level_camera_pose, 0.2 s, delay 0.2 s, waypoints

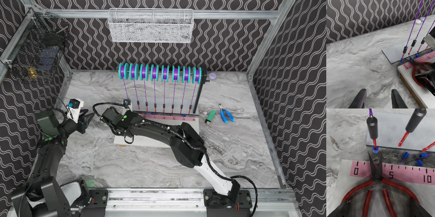R -151 837 471, -2 79 62, 100 0 3, 74. L -320 739 460, 45 37 81, 87 0 -49, 32. Camera 921, 1 83 55, 100 -1 0
R462709368498579562600500503074 L420685365545537581587500451032

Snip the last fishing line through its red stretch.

R459709372497580560600499506075 L420685365545537581587501451032
